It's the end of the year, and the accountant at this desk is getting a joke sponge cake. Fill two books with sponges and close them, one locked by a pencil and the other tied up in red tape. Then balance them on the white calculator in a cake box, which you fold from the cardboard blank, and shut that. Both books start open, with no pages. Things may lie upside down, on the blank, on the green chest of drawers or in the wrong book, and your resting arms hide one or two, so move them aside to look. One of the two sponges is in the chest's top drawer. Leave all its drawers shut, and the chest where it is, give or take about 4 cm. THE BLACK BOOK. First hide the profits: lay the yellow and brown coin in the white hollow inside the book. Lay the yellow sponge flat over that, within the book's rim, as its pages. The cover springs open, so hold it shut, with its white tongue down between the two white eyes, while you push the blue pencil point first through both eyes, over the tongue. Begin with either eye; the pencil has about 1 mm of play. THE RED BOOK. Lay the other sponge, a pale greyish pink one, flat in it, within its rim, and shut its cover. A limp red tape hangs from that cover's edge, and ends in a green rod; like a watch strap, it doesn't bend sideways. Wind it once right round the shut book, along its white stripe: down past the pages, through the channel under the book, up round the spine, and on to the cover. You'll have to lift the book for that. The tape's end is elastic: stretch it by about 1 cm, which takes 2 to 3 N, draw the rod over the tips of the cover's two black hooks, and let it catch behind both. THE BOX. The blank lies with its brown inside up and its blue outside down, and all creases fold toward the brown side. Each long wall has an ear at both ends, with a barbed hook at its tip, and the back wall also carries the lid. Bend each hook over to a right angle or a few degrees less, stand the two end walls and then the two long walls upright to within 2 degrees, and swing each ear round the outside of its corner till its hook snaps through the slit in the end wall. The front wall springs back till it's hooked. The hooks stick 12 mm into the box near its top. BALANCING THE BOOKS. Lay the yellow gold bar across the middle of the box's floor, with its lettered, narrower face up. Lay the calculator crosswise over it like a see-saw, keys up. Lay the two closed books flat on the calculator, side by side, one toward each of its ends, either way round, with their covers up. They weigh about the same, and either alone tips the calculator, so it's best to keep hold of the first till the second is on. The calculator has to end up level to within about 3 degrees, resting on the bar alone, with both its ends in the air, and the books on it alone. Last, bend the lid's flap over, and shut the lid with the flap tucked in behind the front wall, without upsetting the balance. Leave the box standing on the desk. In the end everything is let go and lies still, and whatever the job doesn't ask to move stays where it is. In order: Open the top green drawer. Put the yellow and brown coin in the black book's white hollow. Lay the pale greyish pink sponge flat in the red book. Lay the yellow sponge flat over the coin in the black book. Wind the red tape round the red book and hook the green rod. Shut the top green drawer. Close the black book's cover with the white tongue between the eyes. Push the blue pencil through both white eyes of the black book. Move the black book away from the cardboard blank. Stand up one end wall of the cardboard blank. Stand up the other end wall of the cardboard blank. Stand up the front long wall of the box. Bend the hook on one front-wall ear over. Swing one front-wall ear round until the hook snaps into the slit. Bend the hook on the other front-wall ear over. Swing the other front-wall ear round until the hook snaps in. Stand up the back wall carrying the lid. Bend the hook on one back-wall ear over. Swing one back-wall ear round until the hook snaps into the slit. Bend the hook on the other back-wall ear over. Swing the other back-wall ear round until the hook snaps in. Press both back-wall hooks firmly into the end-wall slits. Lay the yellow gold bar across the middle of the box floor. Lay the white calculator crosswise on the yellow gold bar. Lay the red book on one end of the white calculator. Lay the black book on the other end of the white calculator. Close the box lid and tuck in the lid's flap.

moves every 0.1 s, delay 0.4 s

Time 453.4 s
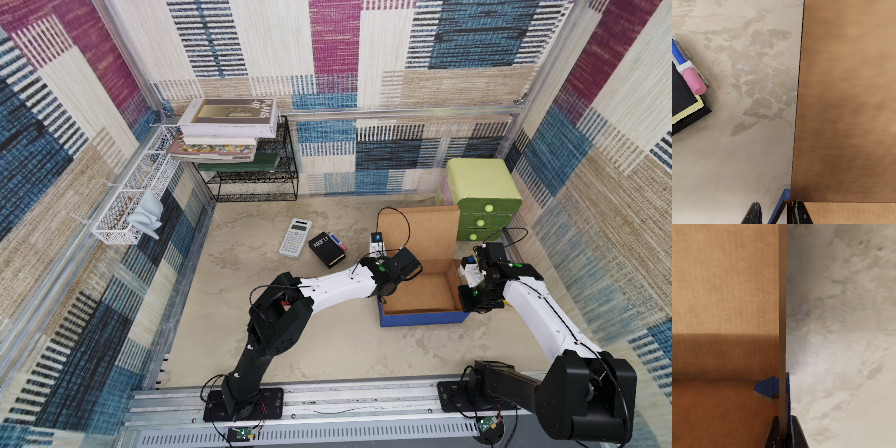C551 R591703334499599514600501504005 L526701366497572570600498506018

L499512496496501502500
R499500502 L499512496496501502500
R499500502 L498512497496501502500
R499500502 L495507496496501501513
L492502495496501501513
L493499495497502499520
L498490500500501496514
